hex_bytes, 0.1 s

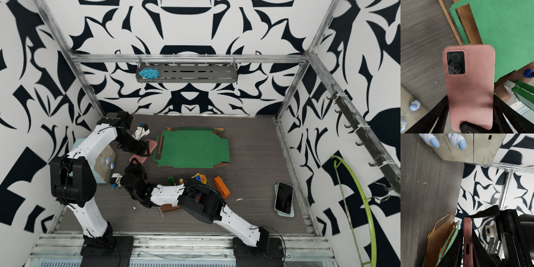R -300 781 449, -32 17 93, -19 -98 12, 12. L -275 774 492, 28 95 10, 88 -22 -42, 75. Camera 914, 1 78 62, 100 -1 0

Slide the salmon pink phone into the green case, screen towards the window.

7F78097FE7FB7E881AFFF80E7E97EE81C81B7FA000
